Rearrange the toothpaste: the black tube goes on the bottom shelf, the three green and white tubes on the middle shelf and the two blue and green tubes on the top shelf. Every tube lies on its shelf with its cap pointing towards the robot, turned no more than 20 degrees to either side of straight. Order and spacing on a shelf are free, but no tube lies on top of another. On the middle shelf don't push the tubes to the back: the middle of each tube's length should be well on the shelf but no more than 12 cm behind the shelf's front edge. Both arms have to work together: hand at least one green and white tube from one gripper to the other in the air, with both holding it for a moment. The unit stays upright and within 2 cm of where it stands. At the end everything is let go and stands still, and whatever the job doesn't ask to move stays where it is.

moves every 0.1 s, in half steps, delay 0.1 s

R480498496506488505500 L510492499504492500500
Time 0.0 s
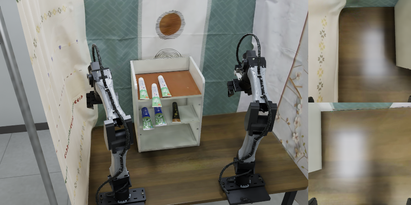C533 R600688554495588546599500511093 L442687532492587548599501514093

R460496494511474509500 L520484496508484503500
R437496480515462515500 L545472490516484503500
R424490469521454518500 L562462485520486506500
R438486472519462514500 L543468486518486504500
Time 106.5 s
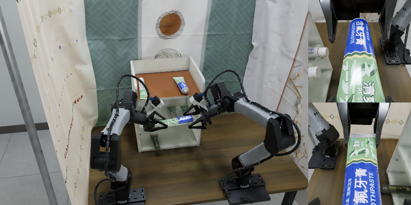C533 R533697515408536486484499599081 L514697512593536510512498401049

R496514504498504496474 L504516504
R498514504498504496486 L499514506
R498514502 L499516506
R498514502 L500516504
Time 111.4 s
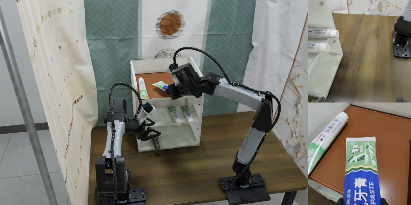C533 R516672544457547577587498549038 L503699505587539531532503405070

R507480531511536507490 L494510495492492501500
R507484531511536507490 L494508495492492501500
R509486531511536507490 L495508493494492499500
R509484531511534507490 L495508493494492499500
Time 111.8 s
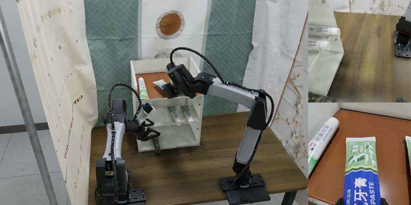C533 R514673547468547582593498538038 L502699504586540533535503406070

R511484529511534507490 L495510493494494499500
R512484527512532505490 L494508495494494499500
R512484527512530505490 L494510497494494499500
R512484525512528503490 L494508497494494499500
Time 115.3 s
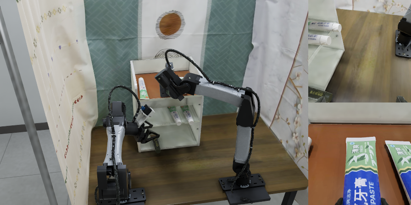C533 R514675554487541590599498515038 L501700503584541535538500408070

R496522526498498502490
R500518526
R502508520
R501498512
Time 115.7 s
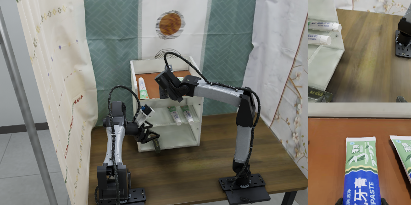C533 R514679556487542590599498515038 L501700503584541535538500408070

R501494506500500500523
R504494504500500500523
R506494505500500500521
R504494504
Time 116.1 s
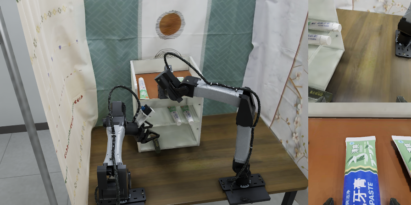C533 R514679557487542590599499515059 L501700503584541535538500408070

R504494502
R502494500
R514486479498502496500
R526480458497506492500
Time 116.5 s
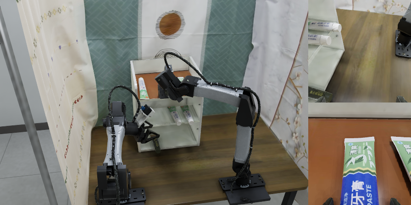C533 R514679557487542590599498515059 L501700503584541535538500408070

R533472447497508490500 L493500505498492502500
R537474445497510490500 L487504509498486502500
R527466446501508494500 L472506518498472502500
R513458445504506498500 L460510523500462502500
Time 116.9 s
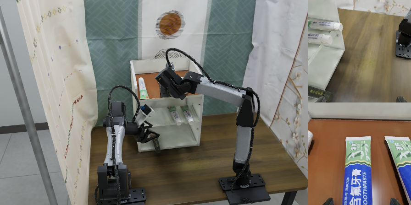C533 R517672549487543589599497515059 L500700504583540538542499409070

R504464454506504499500 L462514521500464504500
R489482463506506497500 L458526522496460504500
R481498470505506494500 L450530526494456503500
R468510473505506494500 L439532531496448504500
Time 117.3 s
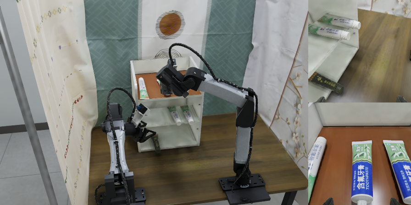C533 R514664542484540590599501516059 L494700507574540554559500419070

R462516475505506494500 L435532530496444504500
R464520479505508494500 L433532528496444502500
R462522481507508495500 L429530528498444502500
R465526483507508493500 L433528526498450502500
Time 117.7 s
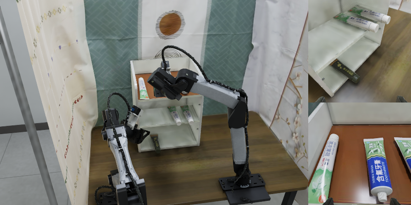C533 R506666538484540590599501517059 L484703510557540572579500438070

R469526483507506493500 L442526521498456502500
R477520488507506495500 L450522516500464504500
R483516488507506495500 L455520514500468504500
R485512491506506497500 L459520512500470504500
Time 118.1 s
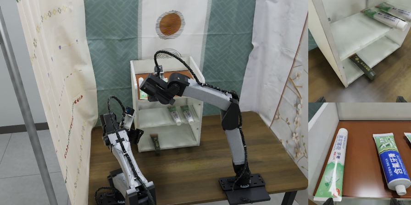C533 R501669536485539591599500516059 L478705512543540581588500453070

R487512491507506495500 L461520513500474502500
R487516491505506494500 L463518511500474502500
R487518491505504492500 L461516511500474502500
R487518491505504492500 L463516509500476504500
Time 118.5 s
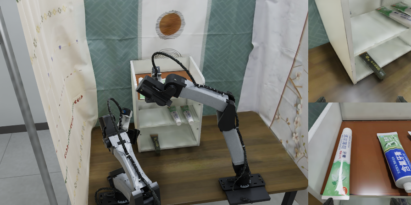C533 R498669535485538591599501516059 L473706513534541585593499464070

R489518491507504493500 L461516509500474504500
R487516491507504493500 L461518509500474504500
R487518491507504495500 L463518509502476502500
R485518491507504495500 L461516509502476502500
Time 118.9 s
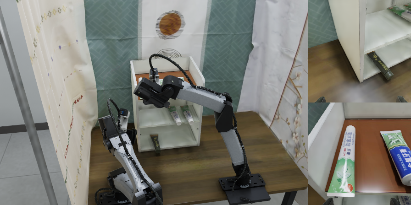C533 R496670534485538591599501516059 L470707514527541587596499471070

R487518491507504495500 L463514509502476502500
R487516491507504495500 L467512507502480504500
R487514493507504495500 L469514505502480504500
R489514493507504495500 L467514505502480504500
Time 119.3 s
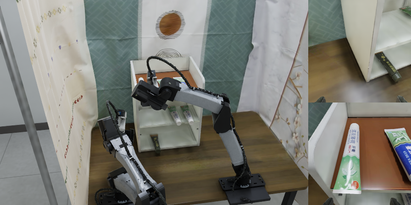C533 R494672533485537591599501516059 L466708514519541589598499479070

R489516491507504493500 L467514505500480504500
R493516493505504492500 L471512506500484504500
R497512494505504492500 L478510504502488504500
R500512496505504492500 L482510504502490502500
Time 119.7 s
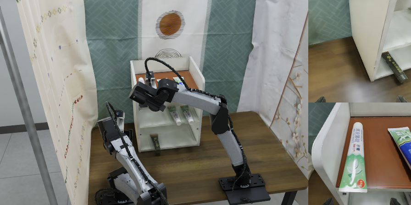C533 R492672532485537592599501516059 L464709514515541590599499484070

R502510496505504492500 L486510505502492502500
R502512496505504492500 L490508505502494502500
R502510496505504492500 L490508505502494504500
R500512496505504492500 L490506503502494504500
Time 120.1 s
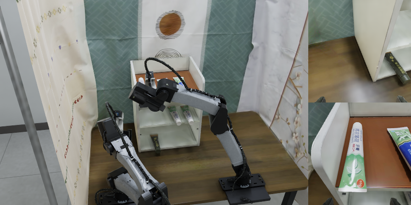C533 R492673532486537592599500515059 L463710514513541590599499486070

R500508498504502496500 L492502501
L496500502
R504498502
R504492500
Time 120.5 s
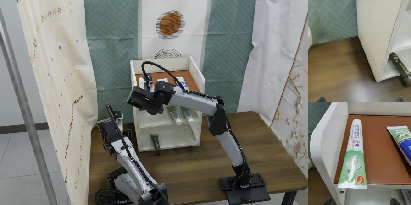C533 R492675532488536593599496514059 L462710515511540591599501488070

R504490500
R504490500
R504490500
R506490501
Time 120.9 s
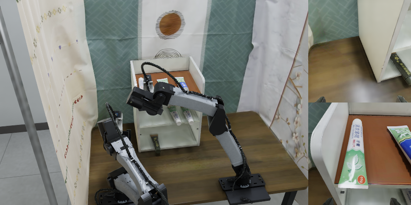C533 R492675532488535593599497514059 L462710515510540591599501488070

R506490501
R504494500
hold
hold
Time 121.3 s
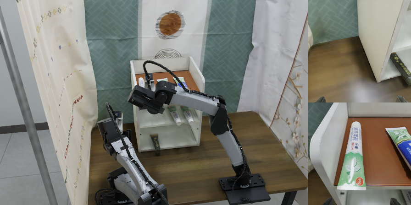C533 R493674532487535593599499514059 L462710515510540591599501488070

hold
R484510505500500500460
R467518511500498502460
R459526514500498504465
